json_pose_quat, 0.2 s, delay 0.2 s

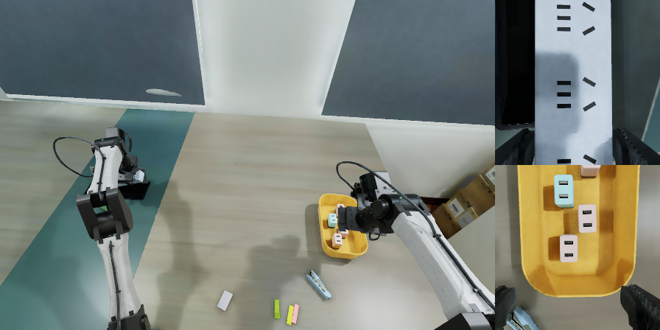R 317 -282 181, 35 -2 -94, -6 -100 0, 69. L 520 521 88, 29 14 -95, 95 11 30, 45. Camera -80 39 838, 69 2 -73, 7 -100 3
{"right": {"position": [0.317, -0.282, 0.181], "rotation": [0.004, 0.984, -0.028, 0.177], "gripper": 0.069}, "left": {"position": [0.520, 0.521, 0.088], "rotation": [0.063, 0.652, 0.741, 0.150], "gripper": 0.045}}

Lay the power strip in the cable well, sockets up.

{"right": {"gripper": 0.070}, "left": {"position": [0.518, 0.540, 0.028], "rotation": [0.038, 0.664, 0.736, 0.127], "gripper": 0.000}}
